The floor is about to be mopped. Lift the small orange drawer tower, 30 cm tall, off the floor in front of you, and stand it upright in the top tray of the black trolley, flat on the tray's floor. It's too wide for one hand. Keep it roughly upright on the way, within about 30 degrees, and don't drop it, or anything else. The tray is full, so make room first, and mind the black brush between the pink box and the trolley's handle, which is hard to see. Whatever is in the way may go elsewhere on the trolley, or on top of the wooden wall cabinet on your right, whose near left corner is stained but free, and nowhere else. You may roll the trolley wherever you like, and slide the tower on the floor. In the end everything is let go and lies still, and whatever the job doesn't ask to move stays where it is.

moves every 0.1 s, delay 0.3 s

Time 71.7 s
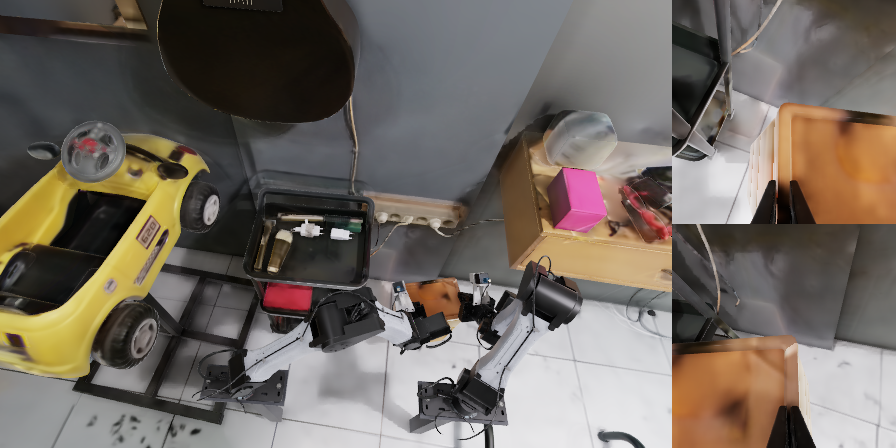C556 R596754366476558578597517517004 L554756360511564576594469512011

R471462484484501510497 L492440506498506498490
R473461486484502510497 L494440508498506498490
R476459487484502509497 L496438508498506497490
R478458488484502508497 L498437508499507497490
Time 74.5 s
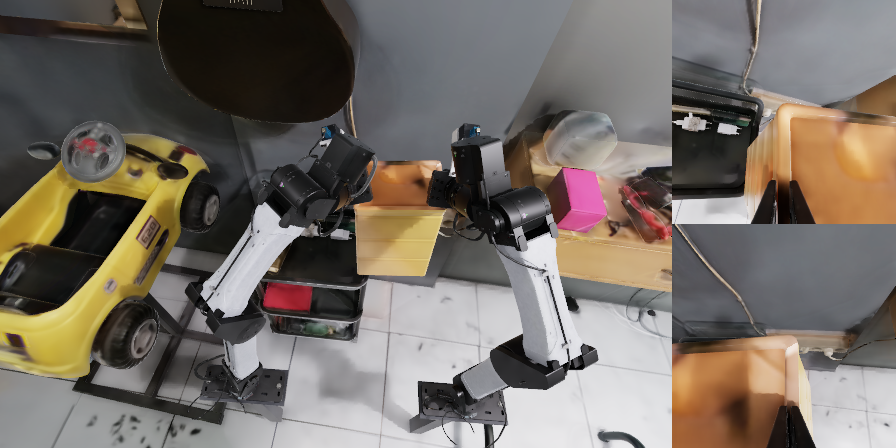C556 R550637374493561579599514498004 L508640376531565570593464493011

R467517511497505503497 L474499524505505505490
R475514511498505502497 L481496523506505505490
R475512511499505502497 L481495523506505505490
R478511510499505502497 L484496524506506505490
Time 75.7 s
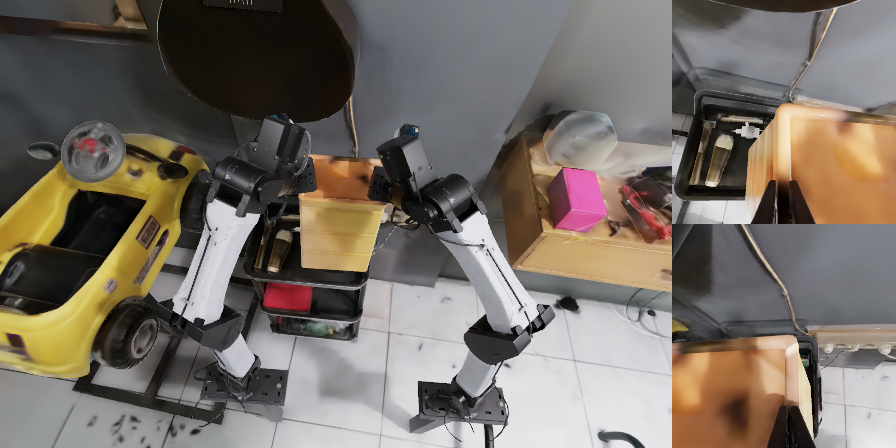C556 R525643381484561578597526499004 L483641383521568570597476494011

R496505506500506499497 L500496519505505502490
R495505506500505499497 L499496519505505502490
R495505506500505499497 L498496519505505502490
R498505505500505499497 L501496518505505501490
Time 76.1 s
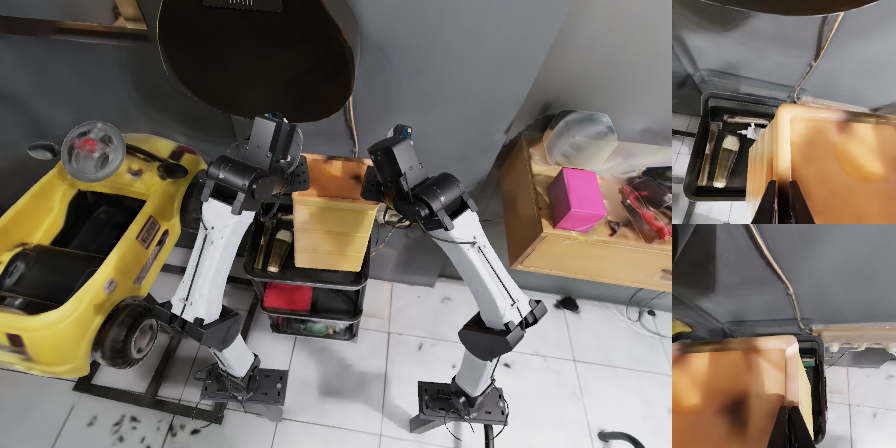C556 R522644382484561577596527499004 L480641384520569570597477494010

R501504504500506499497 L504496517505505501490
R502504503500505498497 L506496516505505501490
R503503504500505498497 L506496516505505501490
R503503504500505498497 L506496516505505501490
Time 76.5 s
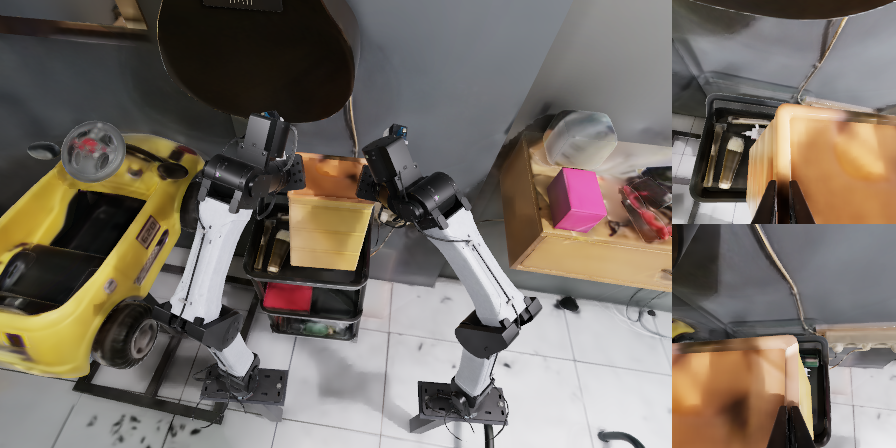C556 R520645382483561577596528499004 L478641384520569570597479494010

R503503504500505498497 L506496516504505500490
R503504503500505498497 L507496515504505500490
R504505502499504498497 L508497513503504500490
R505505501499504498497 L508498511503503499490
R503505501499502498497 L506498509
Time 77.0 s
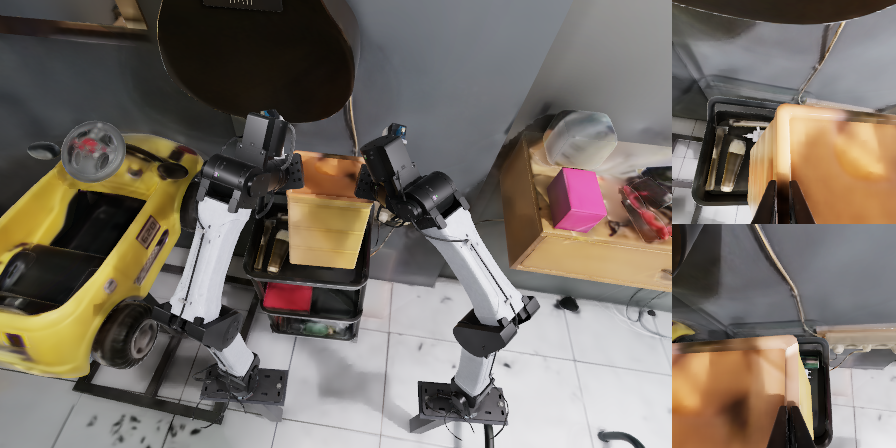C556 R519644383484560578596528498004 L477641385520568571598480492010

R501504500 L504497506
R500504499 L503496504
R499504499 L502497503
R499505499 L501497502
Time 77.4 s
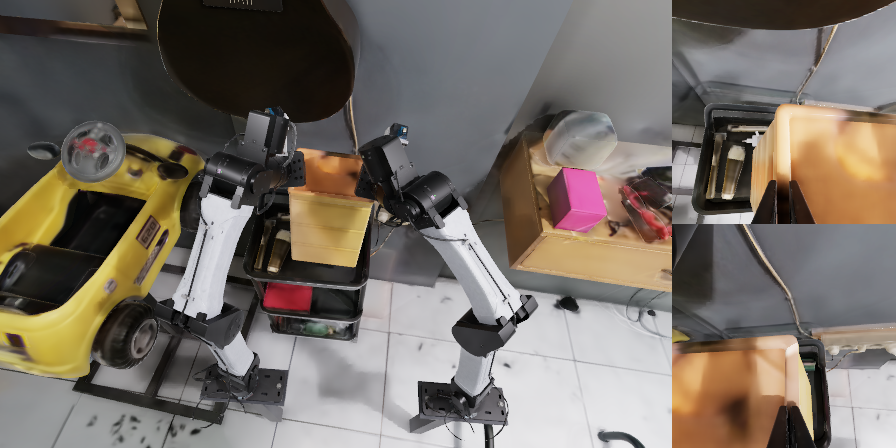C556 R521644384488560579596527494004 L479641388522567571597481488010

R498505499 L501497502
R498505499 L501497502
R498504499 L501497502
R499504499 L501497502
R499504499 L501497502
R499504499 L501497501
R499504499 L501497501
R499504499 L501497502
R499504499 L501497501
R499504499 L501497501
R498503499 L501496501
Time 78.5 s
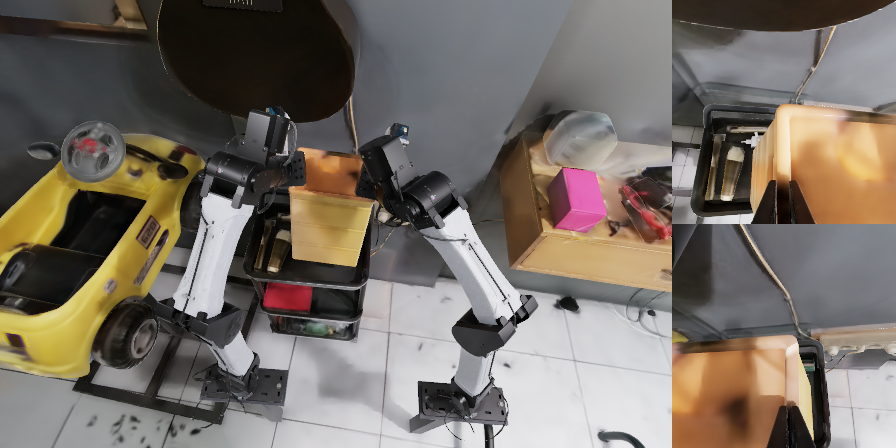C556 R521644384488560579596527494004 L479641388522567571597481488010

R499502498 L501496500
R499502498 L501496500
R499502498 L501496500
R494508500498499498497 L495506502501500498491
